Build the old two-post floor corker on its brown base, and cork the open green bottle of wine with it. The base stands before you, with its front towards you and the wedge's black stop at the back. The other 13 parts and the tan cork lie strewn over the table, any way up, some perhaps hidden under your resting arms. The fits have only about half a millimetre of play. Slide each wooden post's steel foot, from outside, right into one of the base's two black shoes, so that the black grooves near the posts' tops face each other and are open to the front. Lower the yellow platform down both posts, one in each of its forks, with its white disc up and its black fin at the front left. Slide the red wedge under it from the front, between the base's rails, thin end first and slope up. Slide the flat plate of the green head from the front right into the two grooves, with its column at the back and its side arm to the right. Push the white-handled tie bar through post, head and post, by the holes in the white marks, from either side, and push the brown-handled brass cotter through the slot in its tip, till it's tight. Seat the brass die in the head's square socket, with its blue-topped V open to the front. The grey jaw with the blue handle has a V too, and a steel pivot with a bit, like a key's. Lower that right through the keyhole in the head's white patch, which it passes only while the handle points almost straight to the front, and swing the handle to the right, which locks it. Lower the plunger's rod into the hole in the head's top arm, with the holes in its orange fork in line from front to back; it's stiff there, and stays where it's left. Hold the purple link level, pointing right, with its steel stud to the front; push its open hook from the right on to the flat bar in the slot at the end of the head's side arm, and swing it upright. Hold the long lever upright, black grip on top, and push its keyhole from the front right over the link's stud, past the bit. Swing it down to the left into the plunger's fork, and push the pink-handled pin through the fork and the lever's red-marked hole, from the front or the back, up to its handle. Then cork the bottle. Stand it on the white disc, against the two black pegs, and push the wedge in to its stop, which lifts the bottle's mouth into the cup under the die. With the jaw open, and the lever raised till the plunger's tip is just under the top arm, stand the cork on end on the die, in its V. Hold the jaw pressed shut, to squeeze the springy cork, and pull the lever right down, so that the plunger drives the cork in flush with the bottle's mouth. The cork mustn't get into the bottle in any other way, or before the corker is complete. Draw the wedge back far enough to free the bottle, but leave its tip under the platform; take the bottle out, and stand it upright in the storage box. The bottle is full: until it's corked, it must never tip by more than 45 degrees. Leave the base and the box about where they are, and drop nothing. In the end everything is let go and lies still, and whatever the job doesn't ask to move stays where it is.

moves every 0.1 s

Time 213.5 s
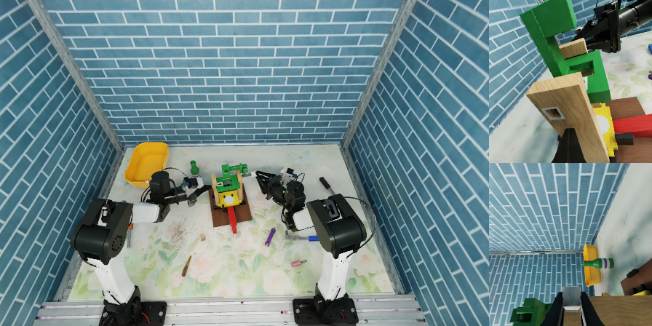C550 R510688393434500575501600501016 L467695381591517538531533411000

hold
R499500498
R499500496
R497501496
R496501495
R493501495
R491501495
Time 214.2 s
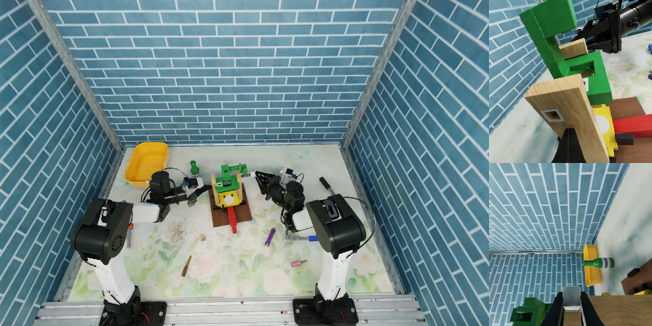C550 R509688392434500575501600501016 L467695381591517538531533411000

R490501495
R490501496
R494501497
R493501497
R492501497
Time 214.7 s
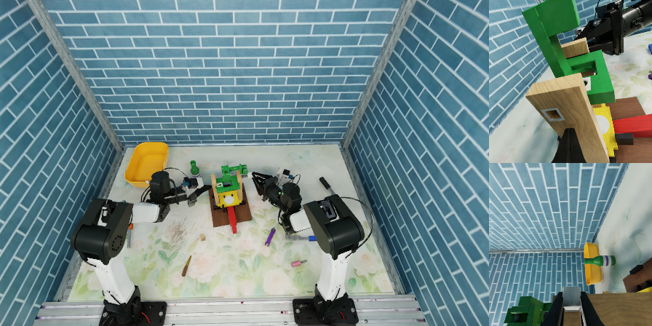C550 R506688391434500575501600501016 L467695381591517538531533411000

R492501497
R495501497
R496501498
R497501498
R497501498
R497501498
R497501498
R497501498
R497501498
R498501498
R498501498
R498501499
R498501499
R499501499
R499501499
R499501499
R499501499
R499501499
R499501499
R500501498
R501501497
R499501496
R497501496
R495501495
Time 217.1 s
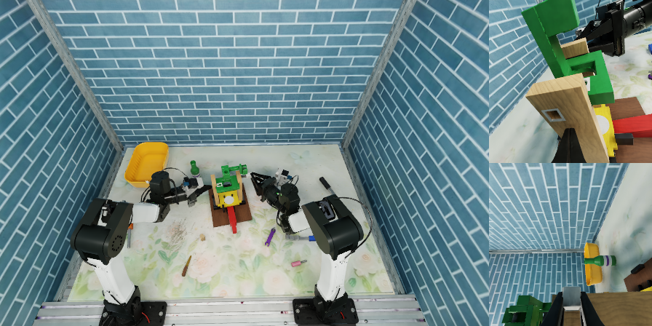C550 R505688391435500576501600501016 L467695381591517538531533411000

R492501495
R493501495
R494501495
R495501496
R496501496
R496501496
R496501496
R496501496
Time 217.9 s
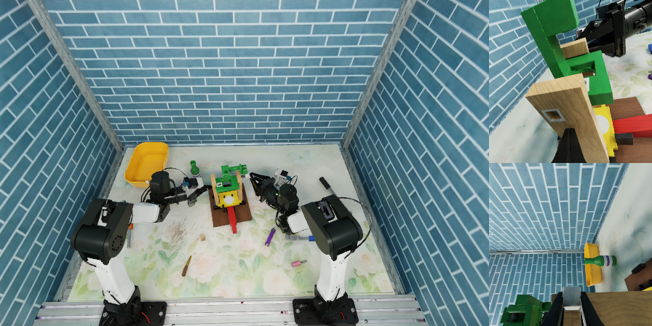C550 R504688391435500576501600501016 L467695381591517538531533411000

R496501496
R497501496
R498501497
R498501498
R498501498
R498501498
R498501498
R498501498
R499501499
R499501499
R499501499
R499501499
R499501499
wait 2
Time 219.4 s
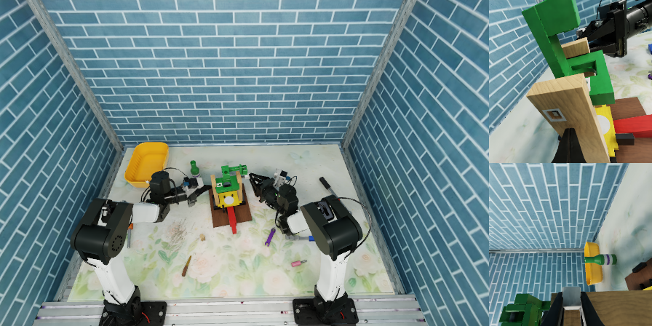C550 R503688390435499576501600501016 L467695381591517538531533411000

hold
hold
hold
hold
hold
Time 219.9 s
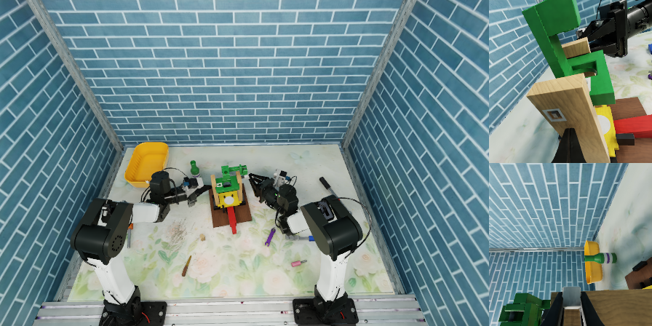C550 R503688390434500575501600501016 L467695381591517538531533411000

R501501499
R501501498
R499501498
R496501499
R494500499
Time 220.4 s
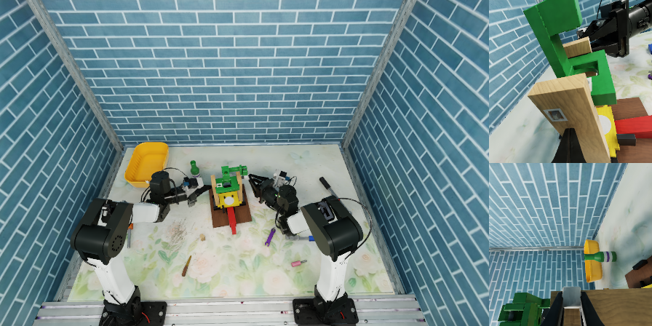C550 R503688389433500575501600501016 L467695381591517538531533411000

R493500499
R493500500
R493500501
R496500502
R498500504
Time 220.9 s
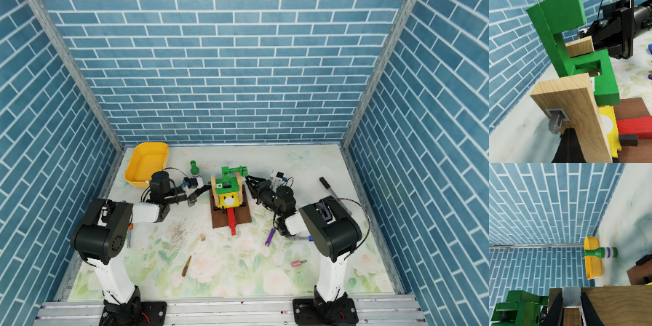C550 R500688387432500573501600501016 L467695381591517538531533411000

R500500504
R500500504
R500500504
R500500504
R501500504
R501500504
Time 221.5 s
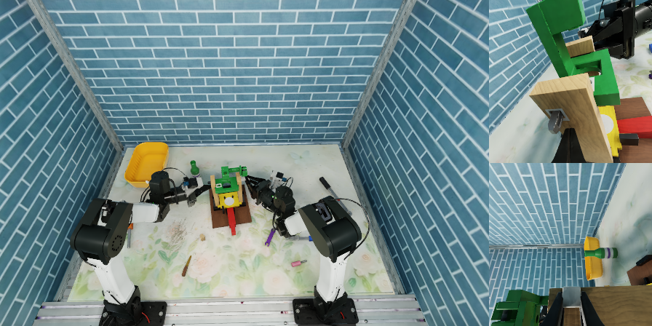C550 R499688387433500574501600501016 L467695381591517538531533411000

R501500504
R501500504 L502500499
R501500504 L502500499
R501500504 L502500499
R501500504 L502500499
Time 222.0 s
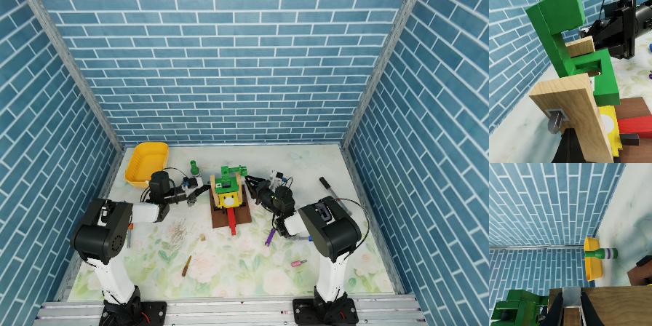C550 R499688388433500575501600501016 L467695381591517538531533411000

R502500503 L502500499
R502500503 L502500499
R502500502 L502500499
R501500501 L502500499
R500500500
R500500500500500500526 L502500499
R500500500500500500526
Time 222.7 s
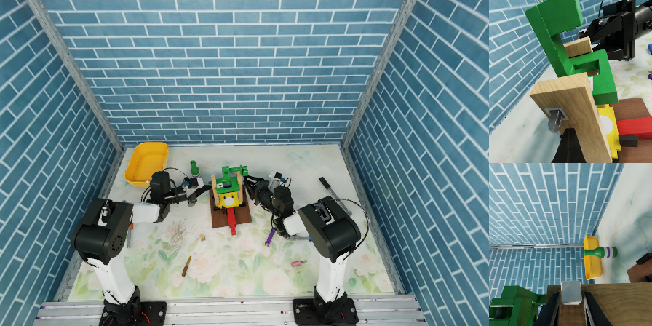C550 R498689387432501574502600500033 L468695381591517537530533411000

R504499502500501500516
R508496505 L496500502
R508496505 L497500502
R508496504 L497500502
R508496504 L497500501
R507497503 L497500501
